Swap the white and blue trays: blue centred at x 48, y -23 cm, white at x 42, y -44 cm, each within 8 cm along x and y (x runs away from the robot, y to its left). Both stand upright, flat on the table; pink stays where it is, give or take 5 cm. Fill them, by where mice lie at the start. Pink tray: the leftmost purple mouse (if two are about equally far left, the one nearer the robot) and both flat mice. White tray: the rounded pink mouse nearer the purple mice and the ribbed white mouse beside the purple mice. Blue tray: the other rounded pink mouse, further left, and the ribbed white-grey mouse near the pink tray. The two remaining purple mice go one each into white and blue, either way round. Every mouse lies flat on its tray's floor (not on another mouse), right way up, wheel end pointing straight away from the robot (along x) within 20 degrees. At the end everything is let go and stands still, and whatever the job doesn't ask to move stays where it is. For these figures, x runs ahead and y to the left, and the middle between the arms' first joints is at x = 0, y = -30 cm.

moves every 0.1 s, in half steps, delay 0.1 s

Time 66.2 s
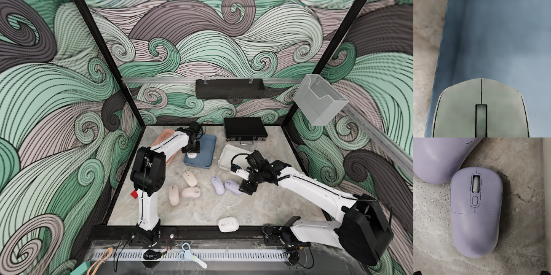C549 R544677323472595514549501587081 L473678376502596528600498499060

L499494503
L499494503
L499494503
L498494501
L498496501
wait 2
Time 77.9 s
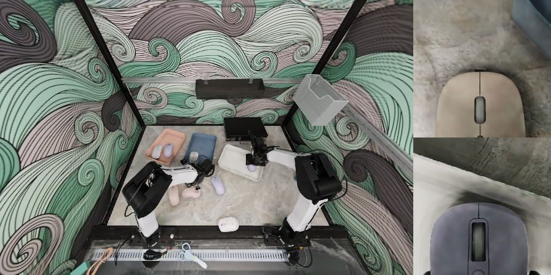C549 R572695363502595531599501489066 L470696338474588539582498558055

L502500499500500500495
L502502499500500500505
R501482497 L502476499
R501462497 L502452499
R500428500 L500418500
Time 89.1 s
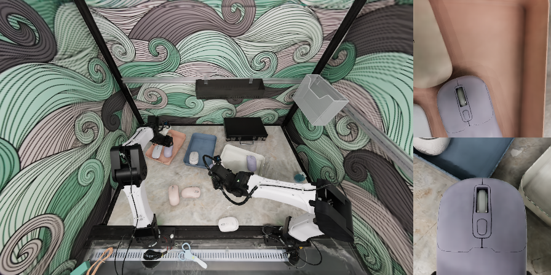C549 R513672332479580557595502532056 L432678392519591536594494466070

R490494554498518496500 L537470433515546499500
R490496554499518498500 L537474431515546499500
R489498554501518497500 L538478426513546498506
R490498556501518497500 L538478426513546498506
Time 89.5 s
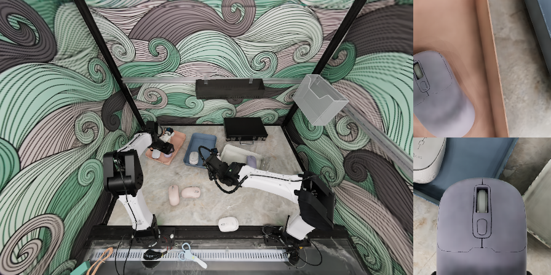C549 R509670342486580558597501522056 L438677379528591532584494446072

R488498557499518498500 L539480425513546498505
R490500556499518498500 L542482422513546498500
R490502556499518498500 L543484419510548497500
R490504554499518498500 L545486418510548497500
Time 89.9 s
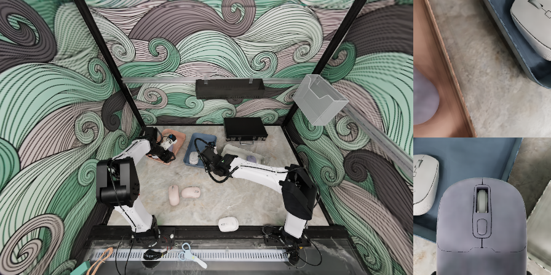C549 R506670352491580559599501513056 L442677367534590528572494431077

R490508554499518498500 L546488416507548497500
R492510553499518498500 L547492408505548497500
R491512555500518496500 L546492407505546496500
R493512554500518496500 L545494405503546496500
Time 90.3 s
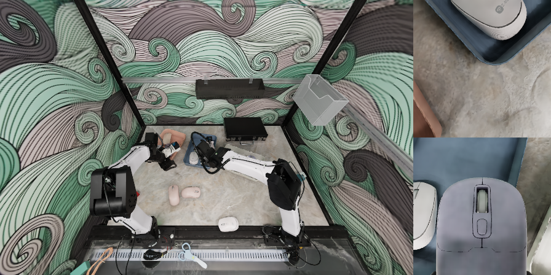C549 R503671362496580560600502505056 L447677355539589523556497417077

R492514553498518496500 L545494405503546496500
R494516552498520496500 L545496405503548496500
R494516552498520496500 L543496401502546495500
R496520551497520495500 L542498399500546496500
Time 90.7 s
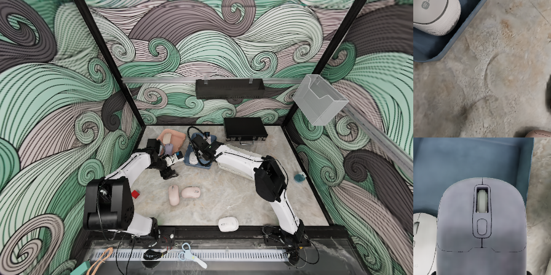C549 R499672372500580561600502496056 L453677343543589515538497408077

R499522545497518495500 L540498405500544496500
R503522538497516493500 L536498414500540496500
R507520528497514493500 L532498424499534494500
R510514515497510493500 L522496445499524494500
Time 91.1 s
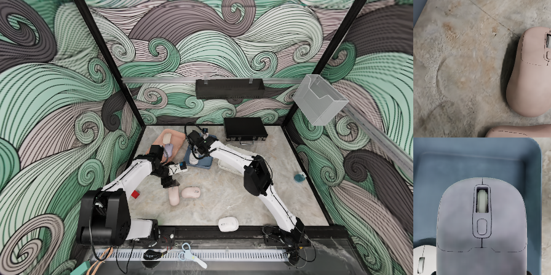C549 R496674379504579561599503489056 L458677332545589508521498402077

R514512502495506494500 L519496453497520495500
R515508495497504493500 L518496455497518495500
R512506497497502495500 L519496453497518495500
R508504498 L518496454497516495500
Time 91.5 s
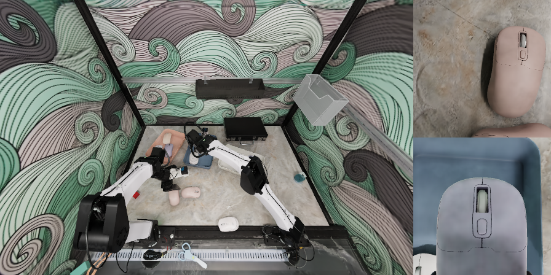C549 R496675381508580559599502485056 L461678326545589504511499401077

R506504499 L515496457497514495500
R507504501 L516496459497512495500
R504502500 L516496459496512495500
R503504501 L515496462496512495500
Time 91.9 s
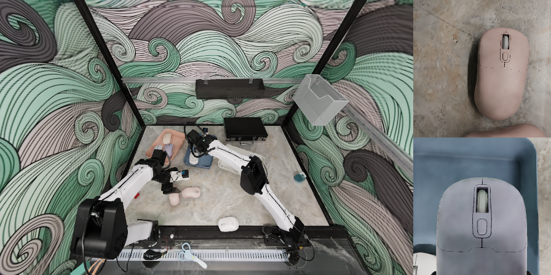C549 R497676381509580559599500485056 L462678323546589502506499400077

R503504501 L513496467496510495500
L508498471496508495500
L507496474497506495500
L508496476497506495500
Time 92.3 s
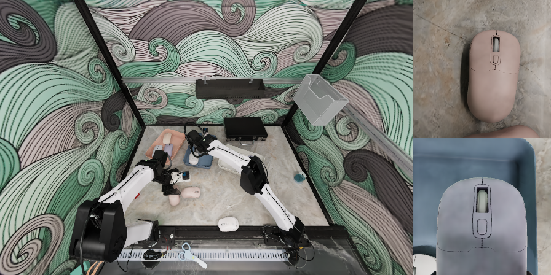C549 R497675381509580559599500485056 L463678321546589501504499400077

L507496477497506495500
R499504498 L507496479496506495500
L506496481496504495500
L505498487
